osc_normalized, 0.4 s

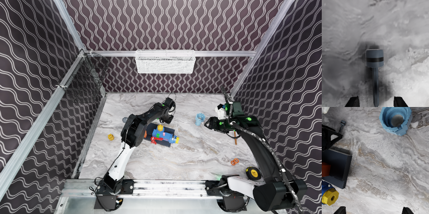R 284 -230 220, 42 32 -85, -6 -92 -38, 55. L 447 7 25, 28 -18 -94, -54 -84 0, 36. Camera -104 45 890, 62 1 -79, 1 -100 0

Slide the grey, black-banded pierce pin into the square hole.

[0.000, 0.000, 0.000, 0.000, 0.000, 0.000, -0.20, 0.021, -0.011, -0.059, 0.000, 0.000, 0.000, 0.24]
